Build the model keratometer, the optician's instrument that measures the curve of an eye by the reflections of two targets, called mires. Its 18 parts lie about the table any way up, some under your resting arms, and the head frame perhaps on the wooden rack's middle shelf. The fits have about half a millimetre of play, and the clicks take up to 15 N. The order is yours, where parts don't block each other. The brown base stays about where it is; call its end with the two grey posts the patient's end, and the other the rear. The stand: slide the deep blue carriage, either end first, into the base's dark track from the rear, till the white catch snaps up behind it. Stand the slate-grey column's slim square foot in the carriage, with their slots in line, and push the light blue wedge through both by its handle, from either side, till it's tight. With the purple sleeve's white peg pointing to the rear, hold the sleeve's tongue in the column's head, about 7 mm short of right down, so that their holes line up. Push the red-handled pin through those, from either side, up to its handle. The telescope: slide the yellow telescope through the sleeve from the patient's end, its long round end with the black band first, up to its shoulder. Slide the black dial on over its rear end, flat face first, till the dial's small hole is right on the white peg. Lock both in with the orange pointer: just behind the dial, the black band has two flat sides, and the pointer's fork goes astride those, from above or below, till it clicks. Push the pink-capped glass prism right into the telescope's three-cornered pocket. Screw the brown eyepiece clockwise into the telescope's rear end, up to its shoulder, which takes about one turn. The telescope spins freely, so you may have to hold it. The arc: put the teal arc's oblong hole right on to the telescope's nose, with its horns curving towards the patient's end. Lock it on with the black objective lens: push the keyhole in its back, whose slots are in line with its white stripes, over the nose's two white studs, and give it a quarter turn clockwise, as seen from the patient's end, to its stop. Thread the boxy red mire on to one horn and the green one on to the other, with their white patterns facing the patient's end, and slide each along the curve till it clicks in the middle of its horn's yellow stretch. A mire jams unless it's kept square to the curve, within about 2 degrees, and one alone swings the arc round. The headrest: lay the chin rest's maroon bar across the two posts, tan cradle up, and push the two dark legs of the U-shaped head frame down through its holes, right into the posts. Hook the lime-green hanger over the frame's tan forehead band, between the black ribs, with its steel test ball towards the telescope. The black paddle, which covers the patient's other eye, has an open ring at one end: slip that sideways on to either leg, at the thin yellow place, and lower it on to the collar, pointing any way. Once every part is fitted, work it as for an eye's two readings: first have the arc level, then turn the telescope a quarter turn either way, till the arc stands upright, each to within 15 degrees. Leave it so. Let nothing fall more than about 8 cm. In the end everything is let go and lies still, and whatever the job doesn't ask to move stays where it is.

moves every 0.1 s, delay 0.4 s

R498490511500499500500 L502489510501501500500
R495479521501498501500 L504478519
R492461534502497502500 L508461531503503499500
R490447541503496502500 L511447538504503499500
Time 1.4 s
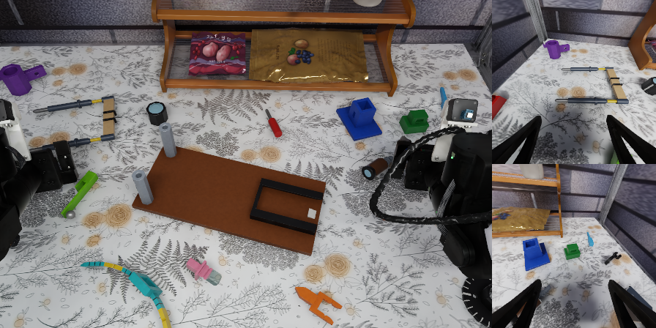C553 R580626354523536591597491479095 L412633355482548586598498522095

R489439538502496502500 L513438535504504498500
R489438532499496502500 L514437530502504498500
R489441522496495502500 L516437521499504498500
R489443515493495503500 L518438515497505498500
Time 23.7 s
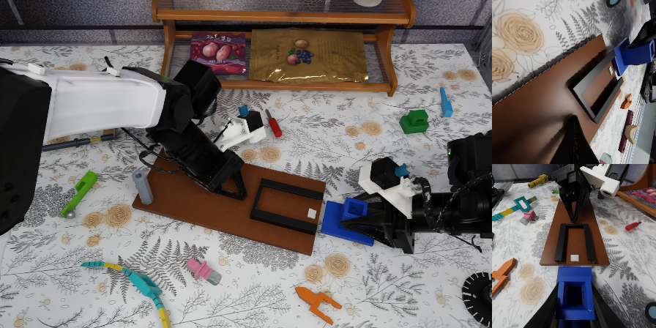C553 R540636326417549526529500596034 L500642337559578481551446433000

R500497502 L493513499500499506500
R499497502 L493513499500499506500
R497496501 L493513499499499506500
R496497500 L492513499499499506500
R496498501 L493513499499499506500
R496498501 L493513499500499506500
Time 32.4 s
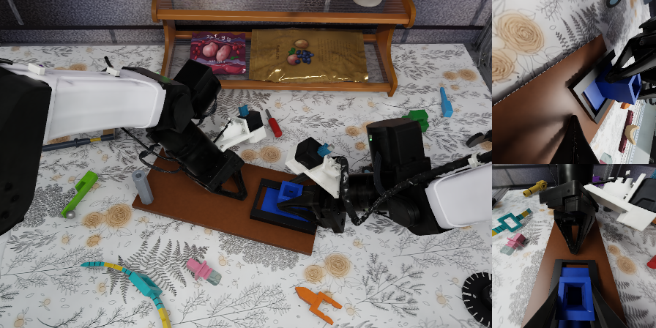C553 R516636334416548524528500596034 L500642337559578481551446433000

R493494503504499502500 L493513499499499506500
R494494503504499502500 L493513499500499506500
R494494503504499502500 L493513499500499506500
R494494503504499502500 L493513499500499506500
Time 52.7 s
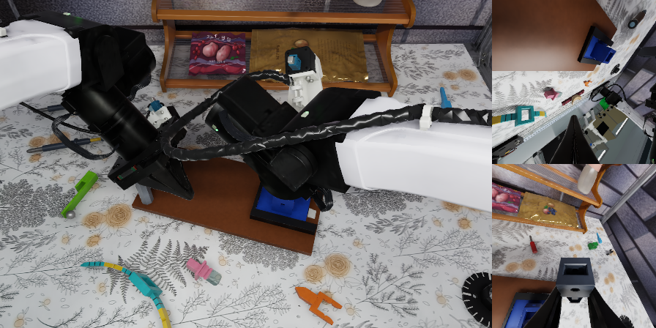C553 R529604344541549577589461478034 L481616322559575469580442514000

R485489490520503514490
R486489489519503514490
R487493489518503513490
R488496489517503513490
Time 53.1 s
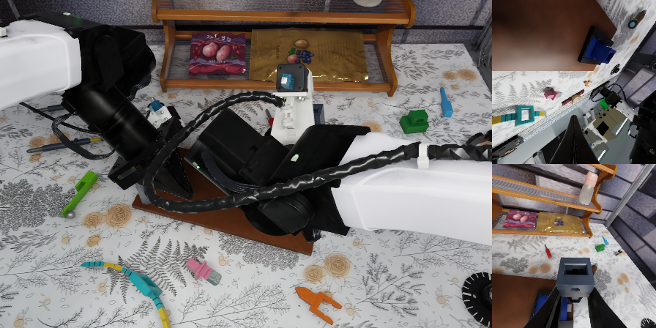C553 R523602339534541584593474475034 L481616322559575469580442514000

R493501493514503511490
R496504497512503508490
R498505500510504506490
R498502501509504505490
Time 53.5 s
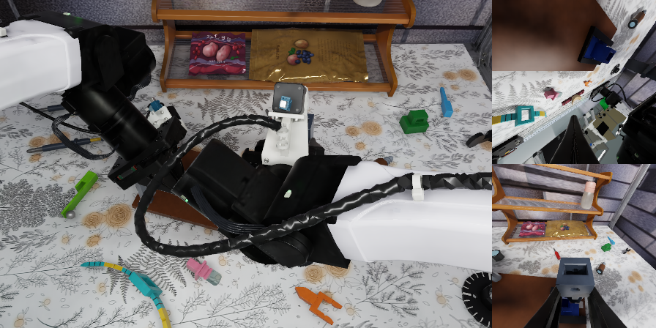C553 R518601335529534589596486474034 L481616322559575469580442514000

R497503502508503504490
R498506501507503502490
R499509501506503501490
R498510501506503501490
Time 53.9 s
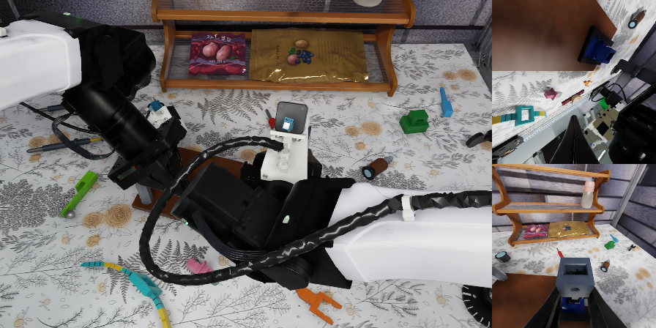C553 R517604333527531591596493474034 L481616322559575469580442514000

R498510501506503500490
R498508501506503500490
R498505501506503500490
R499503501506503500490
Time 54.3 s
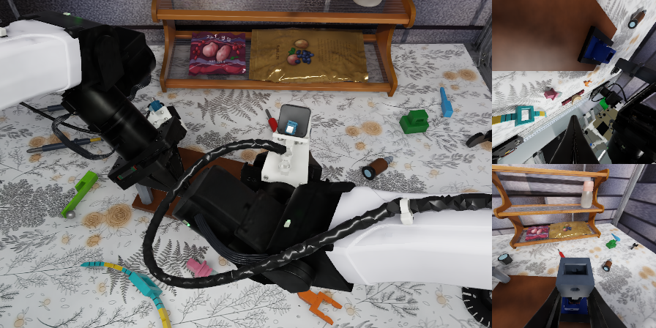C553 R517605333527530592596497473034 L481616322559575469580442514000

R499503501505503500490
R499504500505503499490
R499503500504502499490
R500501500504501500490
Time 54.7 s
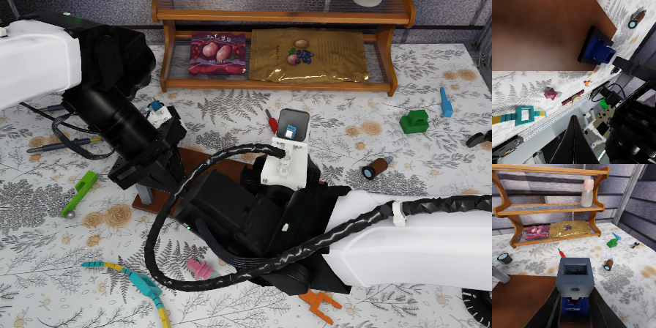C553 R517606333526530592596498473034 L481616322559575469580442514000

hold
R500498500
R499497500
hold
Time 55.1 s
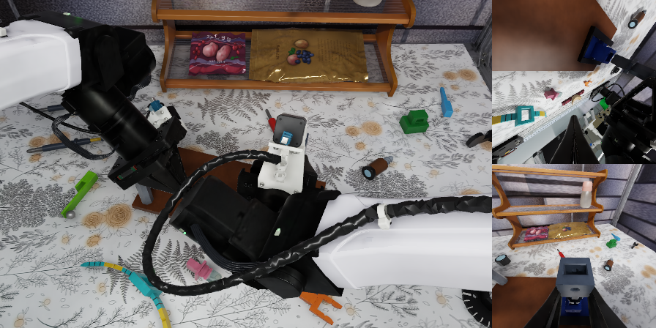C553 R516608333528527592596498471034 L481616322559575469580442514000

hold
hold
hold
hold
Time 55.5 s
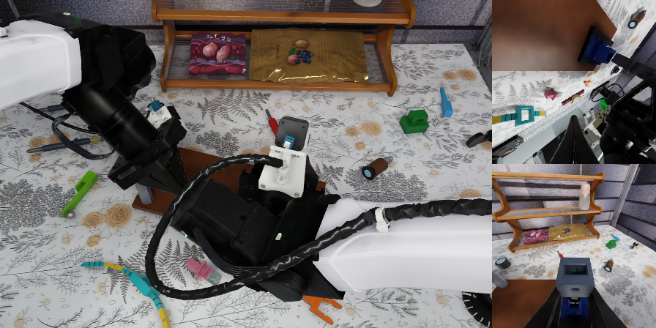C553 R517608333529525593595500470034 L481616322559575469580442514000

hold
R499500500498499501490
R500501500496498503490
R499501500496498503490
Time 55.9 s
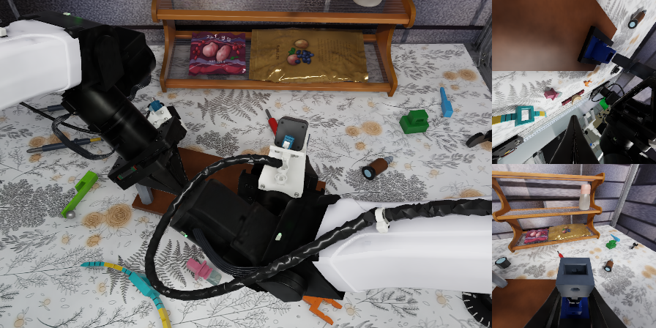C553 R517608333529525593596499470034 L481616322559575469580442514000

R499501500497499503490
R499500500498499503490
R499500501498499503490
R499500501498499503490
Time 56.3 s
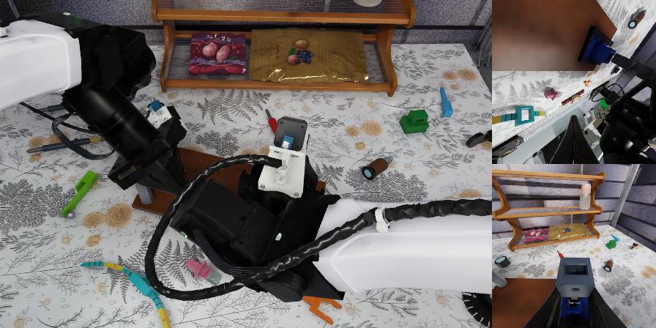C553 R517608333529525592596499471034 L481616322559575469580442514000

R498500501499499503490
R499501501
R499502501
R500503501
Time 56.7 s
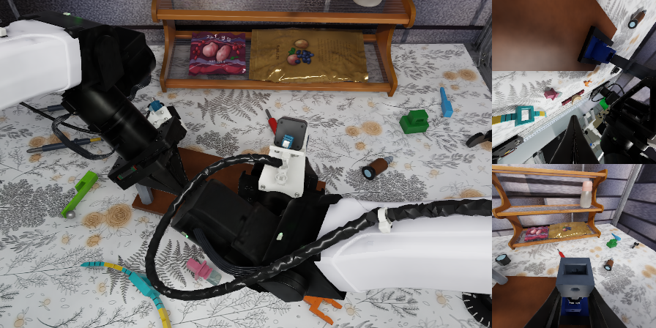C553 R516608333527527592596498472034 L481616322559575469580442514000

R500504501
R500505501
R501506500
R501508500
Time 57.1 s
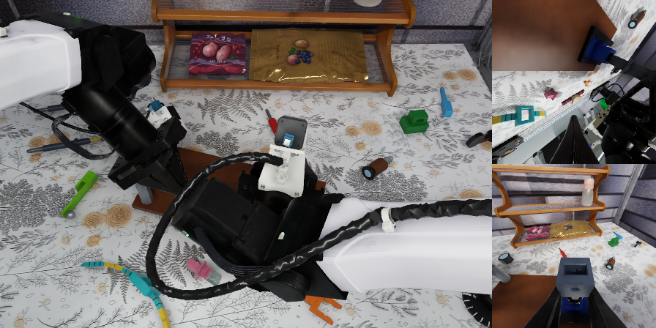C553 R516608333526529592596500473034 L481616322559575469580442514000

R502509500
R501511500
R501513499
R503513500
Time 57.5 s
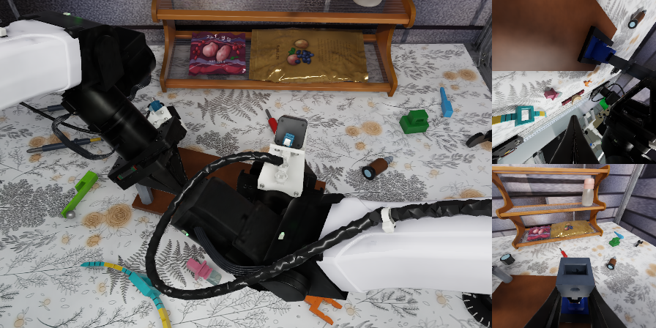C553 R516608333526528592596501473034 L481616322559575469580442514000

R504513500
R504513498
R504512497
R503510497
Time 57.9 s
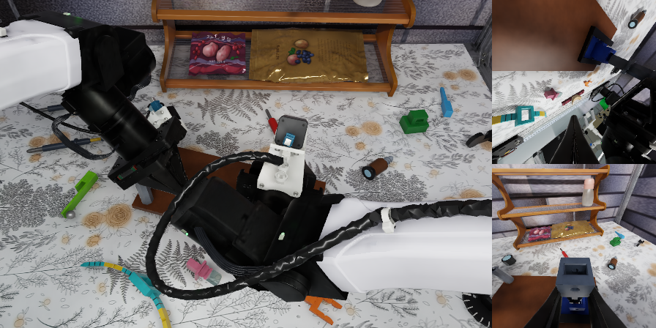C553 R515608333525528593596502473034 L481616322559575469580442514000

R503509496
R502509497
R501509497500501497490
R500508499500501497490
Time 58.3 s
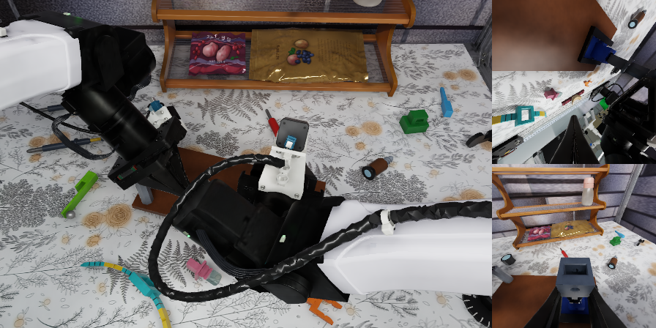C553 R516609333525528593596503473034 L481616322559575469580442514000

R499508501500501497490
R501509502500501497490
R503509503499501497490
R502508502
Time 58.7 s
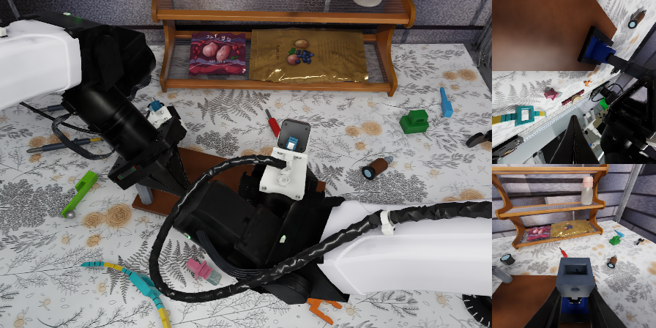C553 R516609333525529592596503473034 L481616322559575469580442514000

R501509501
R501509501
R501509501
R501509501
R501509501
R501508501
R501506501
R501506501
R501505500
R501505500
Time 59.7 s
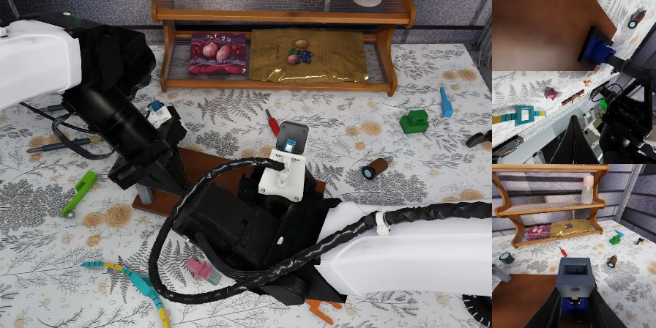C553 R516610332526529592596502473034 L481616322559575469580442514000

R501505500
R501505500
R501505500
R501505499
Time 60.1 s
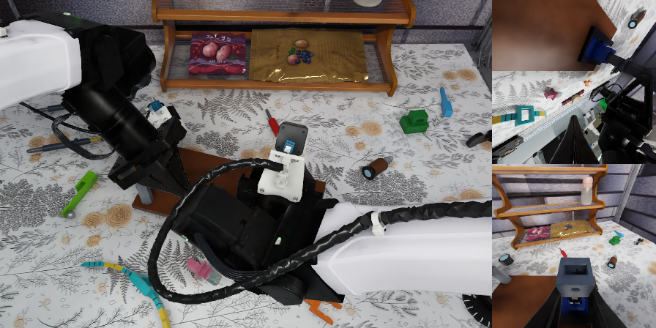C553 R516610333526527592596503472034 L481616322559575469580442514000

R501505499
R501505499
R501505499
R501505499
R501504499
R501504500
R501504499
R501504499
R501504499
R501504499
R501504499
R501504499
R501504500
R501504499
R501504499
R501503499
R501504499
R501504499
R501501500
R500498501
R501499500
R502499500
R503499500
R503499500
R503502500
R503505499497500498490
R503504498498500498490
R504504497498500498490
R502503497498499498490
R500503497498499498490
R499503497498499498490
R499502498498499498490
R500503499498499498490
R501504500
R501505499
R502506499
R502507499
R502508499
R502508498
R502508498497500498490
R502508498497500498490
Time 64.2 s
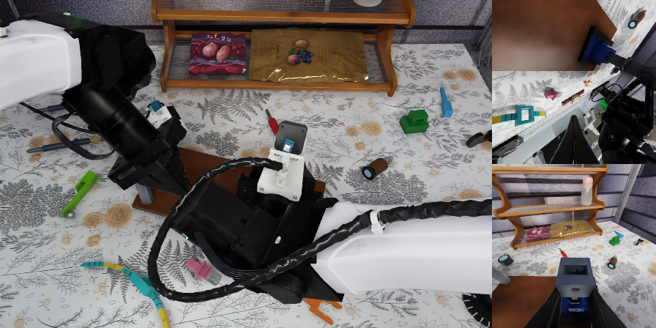C553 R516610333527527592596502472034 L481616322559575469580442514000

R502508498497500498490
R502508498497499498490
R502508498497499498490
R502508498497499498490
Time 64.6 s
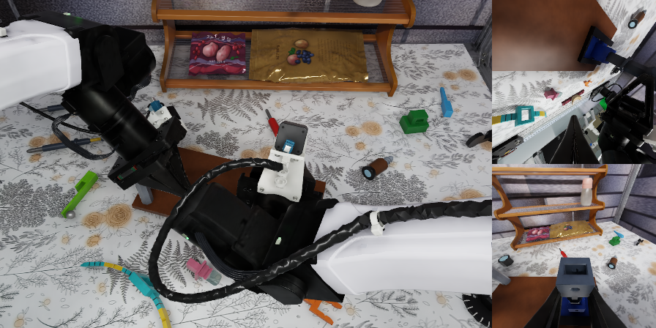C553 R516610333527527593596503472034 L481616322559575469580442514000

R502508498497499498490
R502508498497499498490
R502508498497499498490
R502508498497499498490
R502508498497499498490
R502508498497499498490
R502508498497499498490
R502508498497499498490
R502508498497499498490
R502508498497499498490
R502508498497499498490
R501500499498500499490
R499491500500500500490
R501491499499500499490
R502492498498499498490
R502493498
R502493497
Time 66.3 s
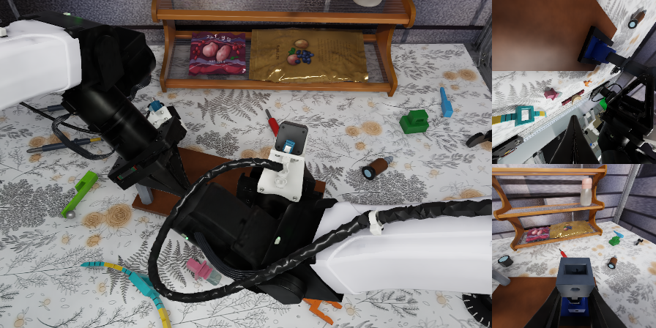C553 R516610333527527592596503471034 L481616322559575469580442514000

R502493497
R502493497
R502493497
R502493497
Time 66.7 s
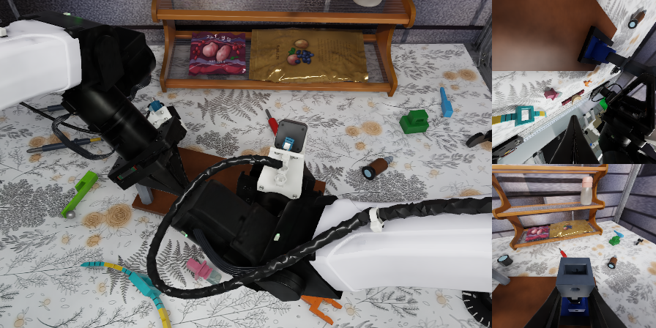C553 R516610334527528592596502471034 L481616322559575469580442514000

R502493498
R500491499
R499490499
R499490499
R500491500
R500491500503501500490
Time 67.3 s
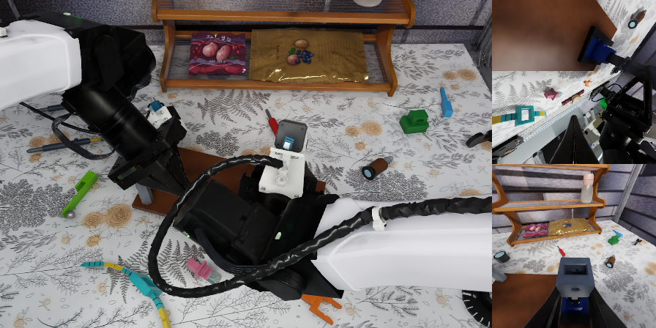C553 R517611333527530592596499472034 L481616322559575469580442514000

R500493500503501500490
R499494501503501501490
R499494502503502502490
R499495502503502502490
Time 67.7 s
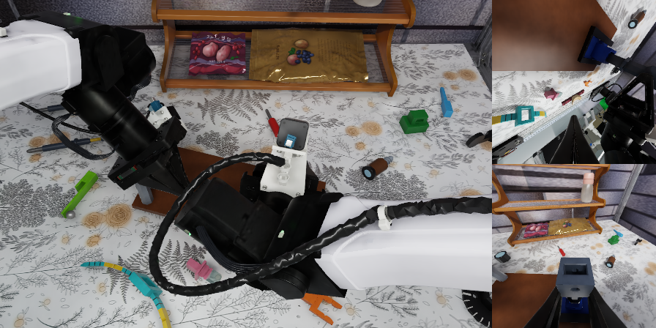C553 R517611333527531591596499472034 L481616322559575469580442514000

R498495503504501503490
R497495503504501504490
R497497502503501504490
R498498501502501503490
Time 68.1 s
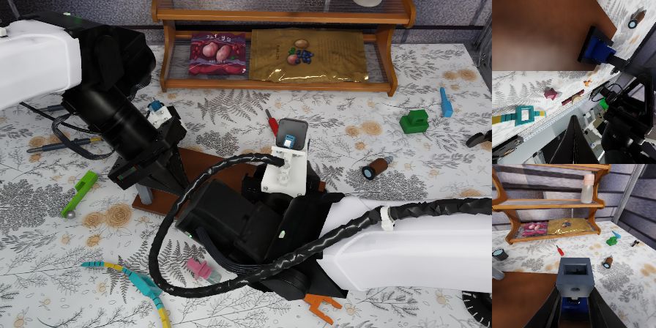C553 R517610332527531591596495473034 L481616322559575469580442514000

hold
hold
hold
hold
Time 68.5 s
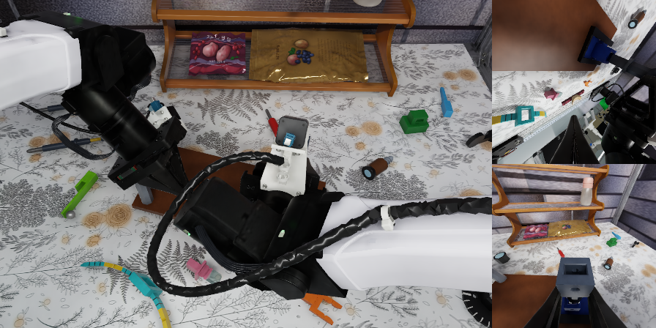C553 R517609333527529592596497472034 L481616322559575469580442514000

hold
hold
hold
R500502500
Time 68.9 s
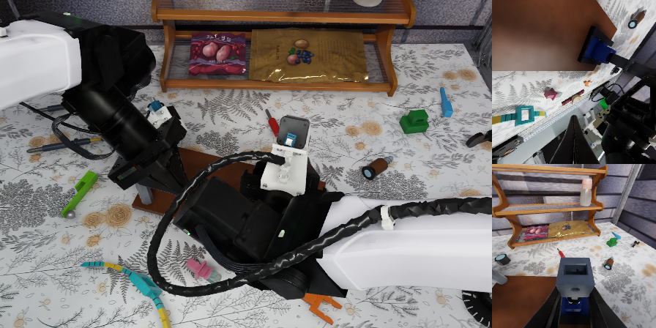C553 R517609333528528592596499472034 L481616322559575469580442514000

R500502500
R499501499500500500490
R498500499502500501490
R498500499
hold
R500502499
R501504500
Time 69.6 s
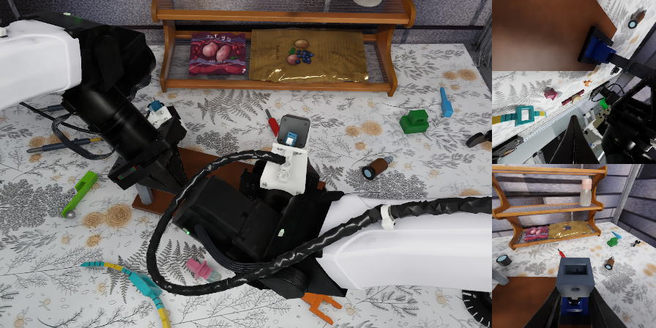C553 R517608333527528592596501471034 L481616322559575469580442514000

R501505499
R501506499
R502507499499500500490
R502508499
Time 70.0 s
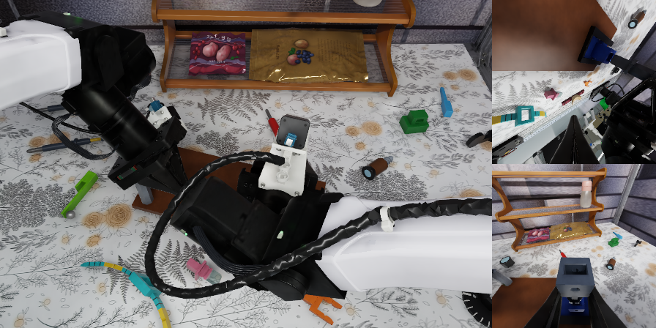C553 R516608333527527592596502471034 L481616322559575469580442514000

R503509499
R503511499499500498490
R506511498
R509510498498501497490
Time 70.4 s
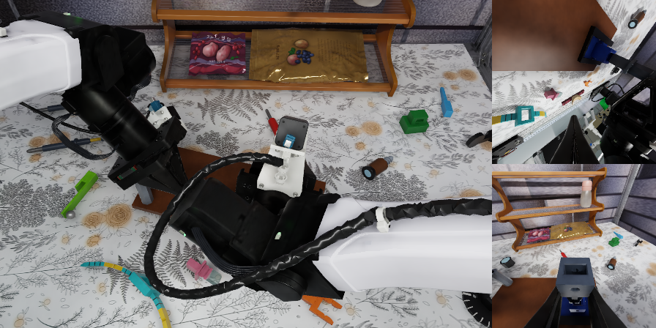C553 R516608333527527593596503471034 L481616322559575469580442514000

R507507497
R504505496499500498490
R502504496
R500504496
